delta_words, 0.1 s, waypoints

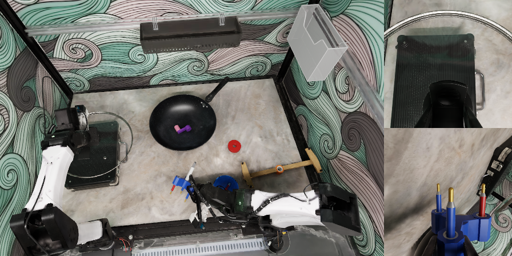R -23 867 251, -65 62 44, -71 -70 -6, 24. L -415 770 433, -13 83 54, 99 6 15, 32. Camera 968, -2 86 52, 100 3 0

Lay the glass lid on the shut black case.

R left 1 away 1 tipaway 0 close 24 L left 15 down 19 away 9 tipaway 3 cw 5 tipright 3 close 32
